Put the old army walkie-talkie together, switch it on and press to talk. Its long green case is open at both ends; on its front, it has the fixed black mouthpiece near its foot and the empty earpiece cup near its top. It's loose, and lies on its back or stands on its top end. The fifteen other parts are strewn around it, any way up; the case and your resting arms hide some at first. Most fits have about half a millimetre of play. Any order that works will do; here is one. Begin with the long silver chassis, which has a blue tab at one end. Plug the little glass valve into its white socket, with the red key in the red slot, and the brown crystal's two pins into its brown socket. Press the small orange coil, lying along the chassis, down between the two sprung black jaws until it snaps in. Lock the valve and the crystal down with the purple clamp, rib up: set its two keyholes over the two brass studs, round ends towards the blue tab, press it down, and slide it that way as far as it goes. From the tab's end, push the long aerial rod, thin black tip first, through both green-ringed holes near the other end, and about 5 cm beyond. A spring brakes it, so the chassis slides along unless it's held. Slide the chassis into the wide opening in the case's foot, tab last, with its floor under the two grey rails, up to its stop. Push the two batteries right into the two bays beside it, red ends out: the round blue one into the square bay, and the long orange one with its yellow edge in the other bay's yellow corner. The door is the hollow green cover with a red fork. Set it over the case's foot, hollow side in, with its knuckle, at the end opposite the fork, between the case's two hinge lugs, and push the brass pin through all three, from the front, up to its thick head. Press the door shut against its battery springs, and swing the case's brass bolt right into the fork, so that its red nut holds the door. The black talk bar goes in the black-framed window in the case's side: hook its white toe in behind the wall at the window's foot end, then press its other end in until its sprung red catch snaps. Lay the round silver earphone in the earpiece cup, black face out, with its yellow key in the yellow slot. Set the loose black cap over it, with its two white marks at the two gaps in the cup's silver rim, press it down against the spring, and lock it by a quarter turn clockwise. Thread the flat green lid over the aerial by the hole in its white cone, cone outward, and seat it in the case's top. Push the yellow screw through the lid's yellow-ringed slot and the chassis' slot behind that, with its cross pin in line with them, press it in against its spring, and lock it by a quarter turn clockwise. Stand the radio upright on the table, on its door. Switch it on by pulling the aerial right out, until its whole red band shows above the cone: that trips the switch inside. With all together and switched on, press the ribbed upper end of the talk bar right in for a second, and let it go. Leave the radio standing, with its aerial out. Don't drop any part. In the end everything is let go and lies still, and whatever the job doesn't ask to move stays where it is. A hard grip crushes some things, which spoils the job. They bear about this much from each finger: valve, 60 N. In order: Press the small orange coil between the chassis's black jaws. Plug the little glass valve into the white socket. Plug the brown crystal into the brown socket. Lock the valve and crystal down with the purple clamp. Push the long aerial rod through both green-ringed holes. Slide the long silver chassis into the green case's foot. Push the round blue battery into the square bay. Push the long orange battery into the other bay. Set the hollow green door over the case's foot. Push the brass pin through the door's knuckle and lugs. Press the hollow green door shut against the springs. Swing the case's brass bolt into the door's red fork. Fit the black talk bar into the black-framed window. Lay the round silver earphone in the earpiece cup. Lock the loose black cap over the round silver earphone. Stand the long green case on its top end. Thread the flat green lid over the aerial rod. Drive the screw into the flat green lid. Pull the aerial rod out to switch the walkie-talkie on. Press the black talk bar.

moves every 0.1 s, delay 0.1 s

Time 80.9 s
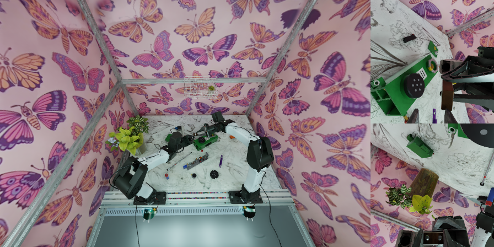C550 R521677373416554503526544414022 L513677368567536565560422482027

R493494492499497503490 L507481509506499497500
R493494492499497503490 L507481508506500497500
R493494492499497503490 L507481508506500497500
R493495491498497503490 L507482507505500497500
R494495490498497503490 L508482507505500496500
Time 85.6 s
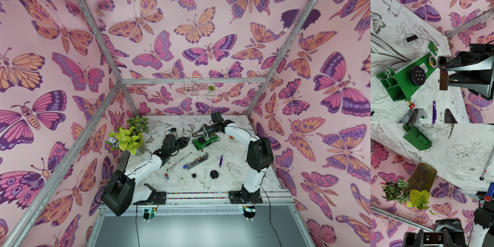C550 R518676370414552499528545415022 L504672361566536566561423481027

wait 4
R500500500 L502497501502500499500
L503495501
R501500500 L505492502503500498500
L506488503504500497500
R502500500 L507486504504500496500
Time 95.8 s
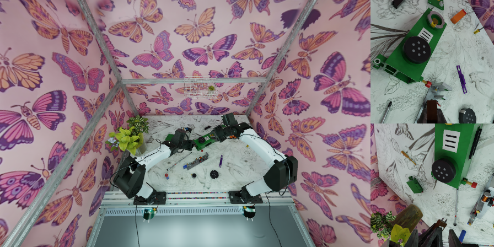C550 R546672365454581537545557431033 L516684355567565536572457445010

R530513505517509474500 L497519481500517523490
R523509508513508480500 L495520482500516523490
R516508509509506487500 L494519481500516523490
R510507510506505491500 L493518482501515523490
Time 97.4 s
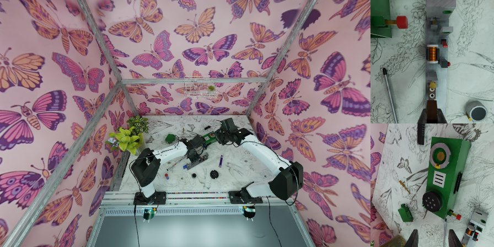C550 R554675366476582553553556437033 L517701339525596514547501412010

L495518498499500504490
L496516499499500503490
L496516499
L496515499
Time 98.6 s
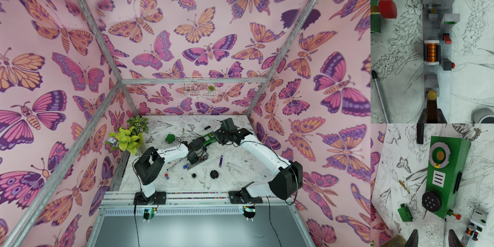C550 R553675366476582552553556436033 L516709339522597513546501411010

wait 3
L498502499500499501490
L498505498500498501490
L497505498
L498504499
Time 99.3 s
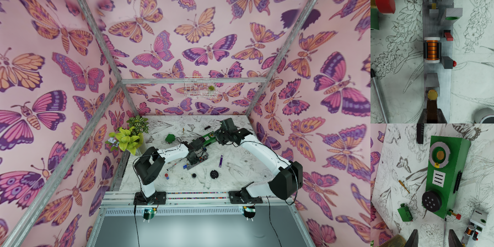C550 R553675366476582552553556436033 L515710338521597513547502412010

hold
L502500501
hold
L502501500500499498490
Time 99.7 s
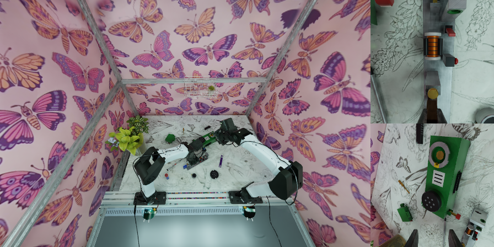C550 R553675366476582552553556436033 L515710338520597513547502412011

L503502499
L503502499
L503500500
L502500500
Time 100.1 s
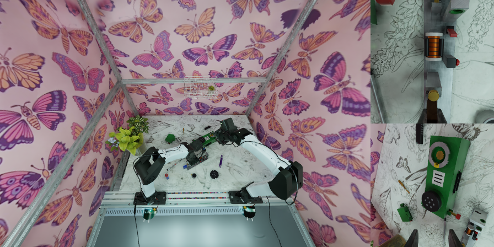C550 R553675366476582552553556436033 L515711338521597513548502412011

L502502499
L501503499
L501503499
L501504499
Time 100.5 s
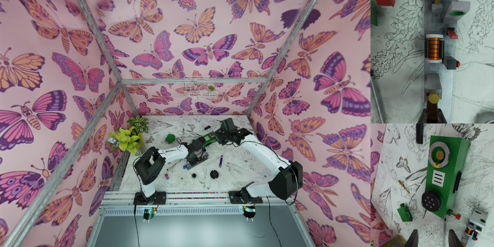C550 R553675366476582552553556436033 L515711338521597514548502412011

L500505498
L500505498
L499504498
L499503498
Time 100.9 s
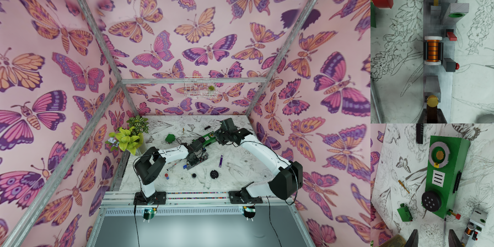C550 R553675366476582552553556436033 L516712338522597514548502412011

L499502498
L499501498
L498501498
L498501498
L498501498
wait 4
L498502500
L498503502
L498505502
L498506502
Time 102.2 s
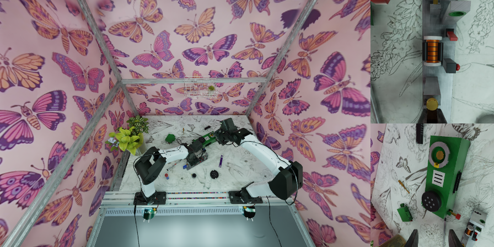C550 R553675366476582552553556436033 L515713338522597513548501412011

L499504502
L500503502
L500503502
L500503502
L500502502
L500503502
L500503502
L500502502
L500502502
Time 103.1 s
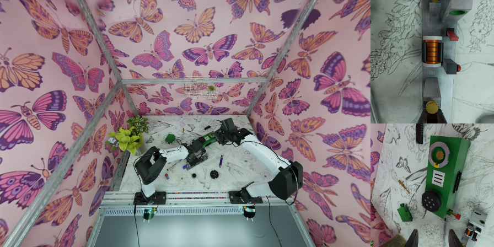C550 R553675366476582552553556436033 L515713338521597513548501412011

L500502502
L500502502
L500502502
L500502502
R515500500500505500500 L500502501501500500514
R530500501500509500500 L499501501501500500513
R543500500500513500500 L499500501501500501511
R535500499500511500500 L501493503
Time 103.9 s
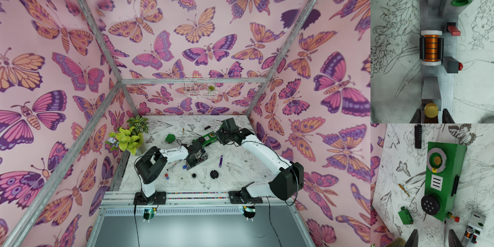C550 R560675367479582554548556433033 L514716337520597511548500412022

R534501497500511499500 L503490505
R536503497499512499500 L504490505
R545505498499514499500 L504490504
R550503498499516499500 L502478503
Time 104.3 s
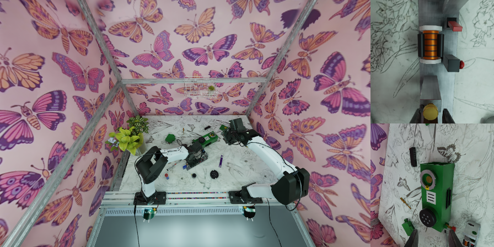C550 R571674367486581556539557428033 L514716337520597511548501412022

R548503497500515499500 L500466502502499498500
R546503497499514499500 L499457500502499498500
R546503497499514499500 L502449499503498497511
R546503497499514499500 L504447498503497497511
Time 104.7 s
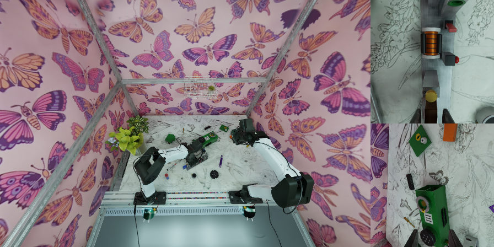C550 R587674368496581558526557422033 L514709337520597512548501412027

R545503496499514499500 L505449496502496498506
R544503496499513499500 L510456495502494498500
R544503496499513499500 L514461494502493498500
R544503497499513499500 L517465494502491497500
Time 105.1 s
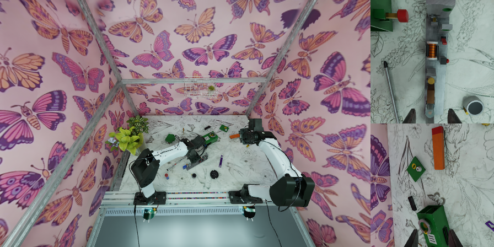C550 R602674367506581558512557419033 L518697337521597515551502414033

R529503497499508499500 L526474496503487496500
R513503499499503499500 L535484498504483496500
R503503500 L529492499503485497500
R501503501 L530503501503484497500
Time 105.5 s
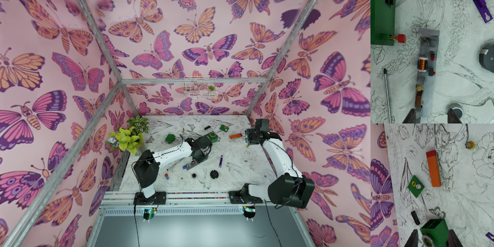C550 R609674367510581557506557418033 L527692336523595520558503419033

R500503501 L532506504504482496500
R500503501 L540506507506481494500
R500503501 L546507505507481493500
R500503501 L547506506508480492500
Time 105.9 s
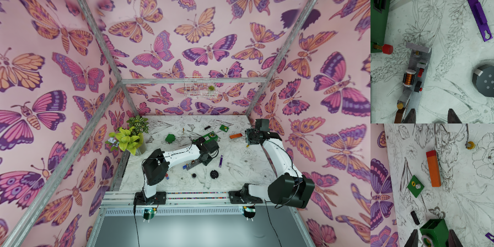C550 R609674367510582557507556418033 L536698335519595525569505428033

R500502500 L546505507508480491500
L546506508508479491500
L545506508508479492500
L542505507508480492500
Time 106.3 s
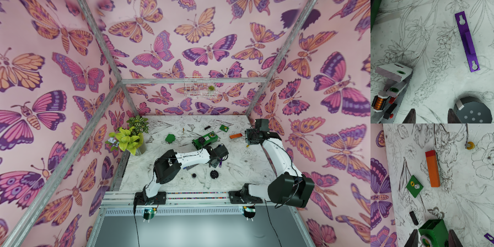C550 R609675367510582557507556418033 L550704336518592533580505441033

L530501506506484493500
L524500505506486494500
L522498506505487495500
L522498505505489495500
